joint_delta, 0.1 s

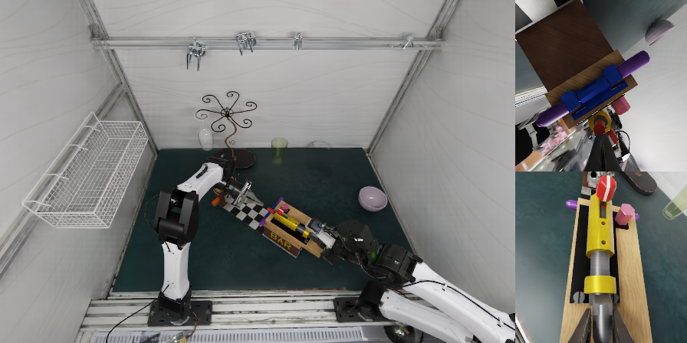R joints 49 40 38 -41 8 -15, 179 -142 179, 59 45 -67, 76 -59 27, 18. L joints -18 119 96 -71 65 -49, 320 39 167, -31 -85 -42, 67 -51 54, 0. Camera -135 66 887, 64 -2 -76, -2 -100 1

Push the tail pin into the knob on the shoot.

R500500500500500500496 L498508505495497503500
